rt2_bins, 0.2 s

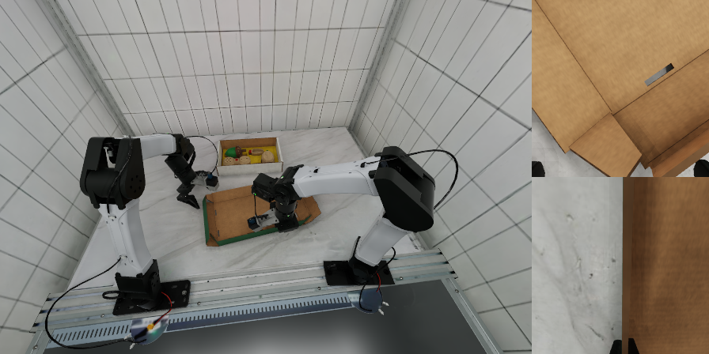R 165 -93 35, 4 0 -100, 99 16 5, 2. L 318 184 38, -25 -36 -90, -90 42 8, 92. Camera -164 -1 675, 66 -7 -75, -11 -99 0

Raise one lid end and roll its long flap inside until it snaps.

0 128 127 128 128 128 128 255 124 123 129 128 127 128 0
